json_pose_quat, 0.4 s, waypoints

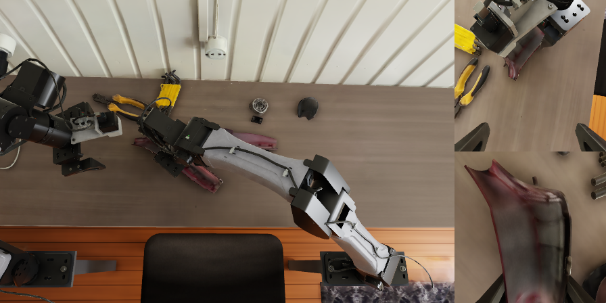R 272 72 39, 19 24 -95, 80 -60 1, 53. L 254 223 154, 7 -46 -89, -98 -18 2, 91. Camera 18 -13 865, 31 -6 -95, 0 -100 6
{"right": {"position": [0.272, 0.072, 0.039], "rotation": [0.067, -0.884, -0.440, -0.141], "gripper": 0.053}, "left": {"position": [0.254, 0.223, 0.154], "rotation": [0.160, 0.746, -0.622, 0.178], "gripper": 0.091}}

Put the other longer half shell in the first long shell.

{"right": {"position": [0.259, 0.007, 0.097], "rotation": [0.104, -0.811, -0.556, -0.151], "gripper": 0.013}, "left": {"position": [0.254, 0.222, 0.155], "rotation": [0.161, 0.746, -0.622, 0.178], "gripper": 0.092}}
